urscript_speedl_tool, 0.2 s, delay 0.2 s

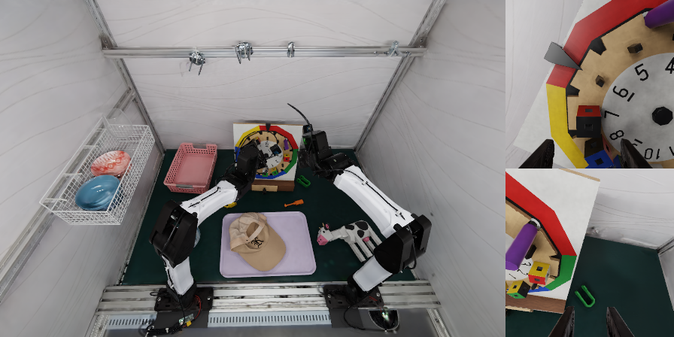R 221 581 570, 7 56 83, 97 -23 7, 30. L 17 591 611, 20 15 97, 50 84 -23, 53. Camera 881, 0 77 64, 100 0 0

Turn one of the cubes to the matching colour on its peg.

speedl(in_tool([0.000, 0.000, 0.000, 0.00, 0.00, 0.00]), a=5) # right
rq_move(170) # right
speedl(in_tool([-0.002, 0.002, 0.003, 0.00, 0.00, 0.00]), a=5) # left
rq_move(102) # left
